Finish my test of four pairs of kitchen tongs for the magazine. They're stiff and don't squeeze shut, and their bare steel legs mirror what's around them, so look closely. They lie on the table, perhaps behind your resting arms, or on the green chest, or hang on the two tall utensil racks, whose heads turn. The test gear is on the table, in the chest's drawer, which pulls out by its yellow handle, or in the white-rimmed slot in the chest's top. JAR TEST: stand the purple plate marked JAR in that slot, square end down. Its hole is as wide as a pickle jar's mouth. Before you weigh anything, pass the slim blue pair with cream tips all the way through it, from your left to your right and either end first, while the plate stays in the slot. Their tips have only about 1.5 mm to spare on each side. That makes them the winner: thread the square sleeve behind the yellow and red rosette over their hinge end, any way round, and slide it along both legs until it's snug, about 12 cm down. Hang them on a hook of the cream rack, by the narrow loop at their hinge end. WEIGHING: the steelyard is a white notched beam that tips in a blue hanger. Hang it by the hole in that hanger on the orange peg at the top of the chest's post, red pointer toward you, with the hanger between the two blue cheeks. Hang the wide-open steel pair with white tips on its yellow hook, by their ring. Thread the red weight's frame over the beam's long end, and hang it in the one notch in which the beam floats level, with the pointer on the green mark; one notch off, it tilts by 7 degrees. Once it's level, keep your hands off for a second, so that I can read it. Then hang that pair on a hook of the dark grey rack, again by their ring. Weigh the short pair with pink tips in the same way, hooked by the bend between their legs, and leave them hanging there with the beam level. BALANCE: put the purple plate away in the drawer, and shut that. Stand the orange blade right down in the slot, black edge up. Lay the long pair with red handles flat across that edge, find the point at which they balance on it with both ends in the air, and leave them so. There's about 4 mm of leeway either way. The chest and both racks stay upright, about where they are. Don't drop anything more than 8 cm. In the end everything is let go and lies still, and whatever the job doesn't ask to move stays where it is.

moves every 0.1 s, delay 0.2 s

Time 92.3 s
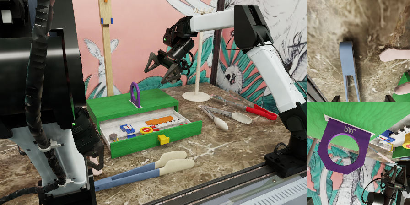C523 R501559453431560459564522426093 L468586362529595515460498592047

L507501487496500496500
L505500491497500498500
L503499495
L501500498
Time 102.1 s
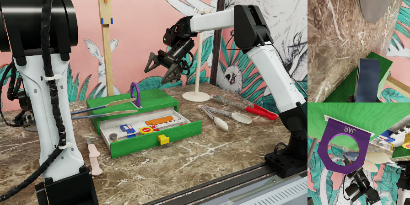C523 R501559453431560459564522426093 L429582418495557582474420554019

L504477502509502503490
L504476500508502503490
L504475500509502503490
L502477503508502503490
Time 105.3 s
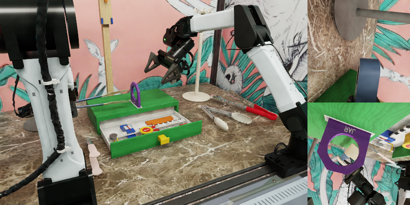C523 R501559453431560459564522426093 L427576421465550579471414542019

L496498506500496501490
L494499504500496501490
L494499504500497501490
L494499504500497501490
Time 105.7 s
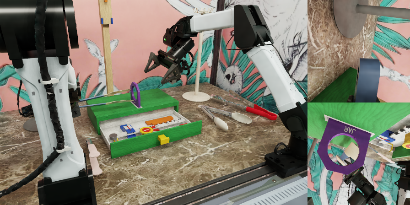C523 R501559453431560459564522426093 L428576422465550579470414541019

L495499505500497501490
L495499504
L497498502
L499498501
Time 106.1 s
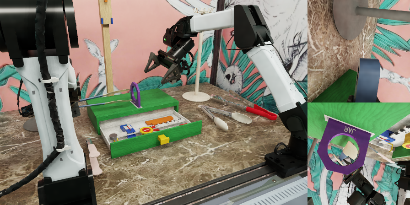C523 R501559453431560459564522426093 L427576423463550578470414541019

L500499501
hold
hold
hold
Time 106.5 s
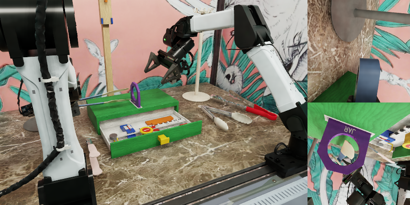C523 R501559453431560459564522426093 L426575423462550578470414540019

hold
L502501501
L505501503499501500490
L507500504
L507500505498501500490
L505501502
L502504499497500499490
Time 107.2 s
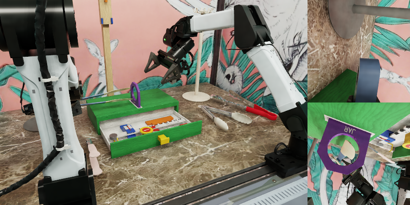C523 R501559453431560459564522426093 L428575425463549579471413540019

L500507496496499499490
L500508496496499499490
L500507496497499499490
L501507496497500499490
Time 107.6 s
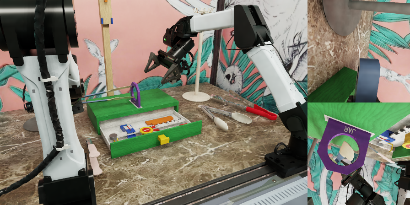C523 R501559453431560459564522426093 L429574426463549579471413540019

L501506497
L501504497
L500503498
L500502499
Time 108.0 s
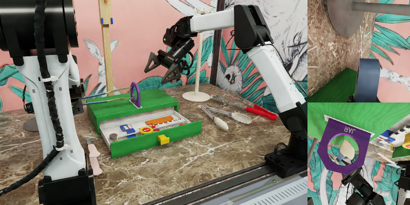C523 R501559453431560459564522426093 L429575425463550578471414541019

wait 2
L503500501
L506500503
L507499503
L507500504
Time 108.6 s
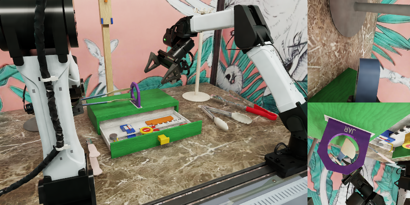C523 R501559453431560459564522426093 L429575425463551578470414542019

L506500505
L507501506
L507500506
L506499505
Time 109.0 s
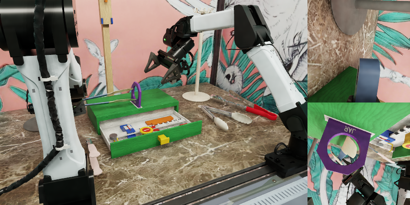C523 R501559453431560459564522426093 L430576426462551577470415543019

L506497505
L507497505
L507497505
L507497506
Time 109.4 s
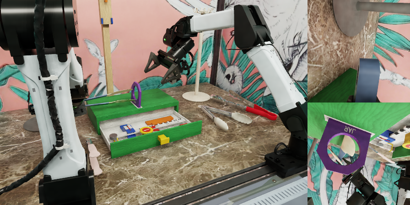C523 R501559453431560459564522426093 L430576426461552576470415543019

L506497505501503499490
L506497505501503499490
L506497505501503499490
L502498502
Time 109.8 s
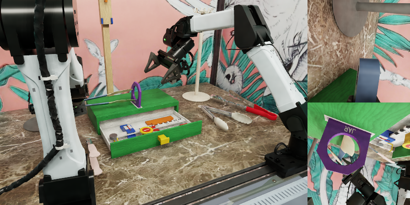C523 R501559453431560459564522426093 L430576426460552576470415543019

L498499500501502499490
L496500498
L494500497501501499490
L491500495
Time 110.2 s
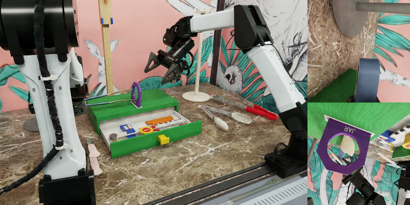C523 R501559453431560459564522426093 L430576426460552576470415543019

L489501494500500500490
L487501493
L489501493
L489500493
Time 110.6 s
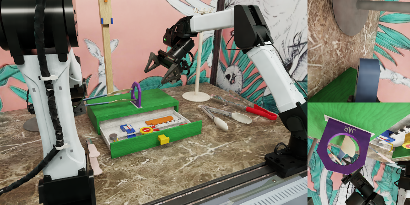C523 R501559453431560459564522426093 L430576426463552576469415543019

L489500492500497502490
L489500492500497502490
L489500493500497502490
L489500492500497502490
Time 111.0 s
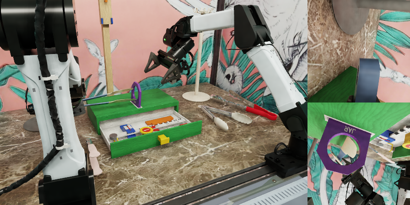C523 R501559453431560459564522426093 L430576426464553577469415544019

L490500493500497502490
L493501493499497502490
L496500495
L497498497
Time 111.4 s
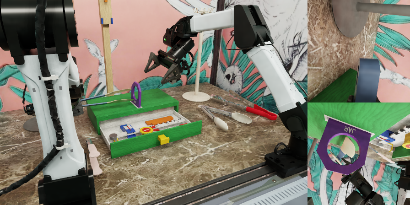C523 R501559453431560459564522426093 L428577425463553577469415543019

L497497498
L498498498
hold
hold
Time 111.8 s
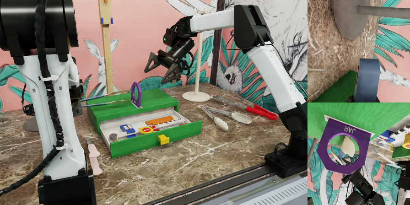C523 R501559453431560459564522426093 L428576425462552576470415543019

hold
hold
hold
L503499501501502500490
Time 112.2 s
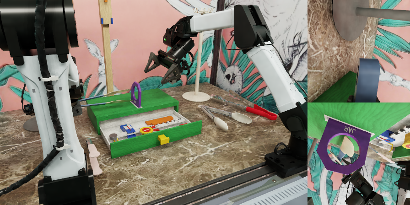C523 R501559453431560459564522426093 L428576424461552576470415543019

L506497502502503500490
L506497503502503500490
L505496504502503500490
L504495505502502500490
L504496505502502499490
L504495505502502499490
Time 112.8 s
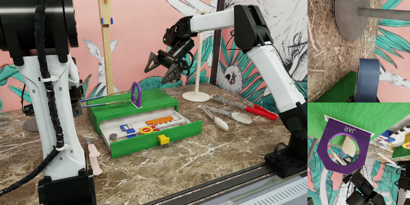C523 R501559453431560459564522426093 L428577424461552576470415543019

L504495505502502499490
L504496504502502500490
L502496504
L501496503
L501496503
L500497502
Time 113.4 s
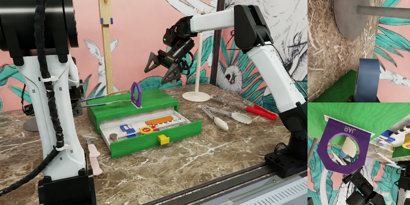C523 R501559453431560459564522426093 L428576424462552577470415543019

L500498502
L500498502
L500498501
hold
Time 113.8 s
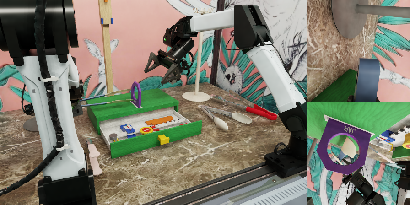C523 R501559453431560459564522426093 L428576424462551577471414543019

hold
L504498503
L506497505500501500490
L507496505
L505499504
L505503503
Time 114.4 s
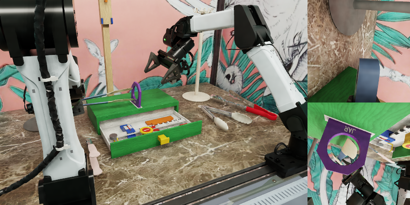C523 R501559453431560459564522426093 L430575426464550578472414542019

L505505502
L503506502498498499490
L501506501498498498490
L499507501498498498490
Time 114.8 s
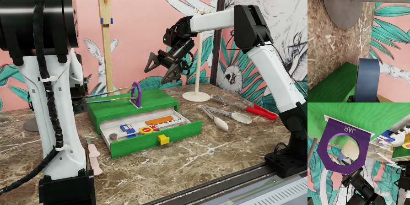C523 R501559453431560459564522426093 L432574427464549579473413542019

L499507500498498498490
L499507500499498498490
L499507500498498498490
L499507500498498498490
L499507500498498498490
L499507499
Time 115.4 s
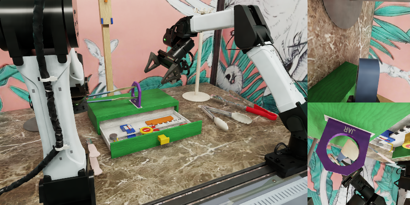C523 R501559453431560459564522426093 L433574428464549579473413542019

L500505499
L500504499
L499502499
L499502499
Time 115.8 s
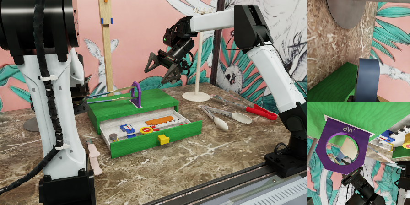C523 R501559453431560459564522426093 L433575428464551578471414542019

L499501499
L499501499
hold
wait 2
L502501501
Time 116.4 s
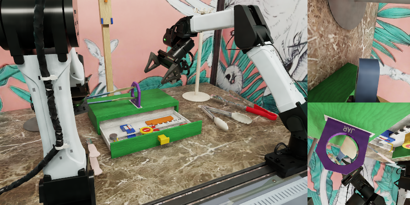C523 R501559453431560459564522426093 L432575428464551578470414542019

L505501503
L507501504
L509501505
L508501504
